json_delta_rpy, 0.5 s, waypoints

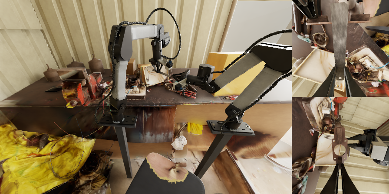R 253 -16 185, 54 84 -5, -14 16 98, 8. L 293 90 206, 17 -10 -98, -71 67 -19, 21. Camera -433 109 491, 81 7 -58, 9 -100 0

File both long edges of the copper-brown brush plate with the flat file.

{"right": {"position": {"x": -0.9, "y": 0.5, "z": -1.7}, "rotation": {"roll": 0.0, "pitch": 0.0, "yaw": 0.3}, "grip": 0.00}, "left": {"position": {"x": -39.4, "y": -43.4, "z": -3.9}, "rotation": {"roll": 0.0, "pitch": 0.0, "yaw": -0.2}, "grip": 0.00}}
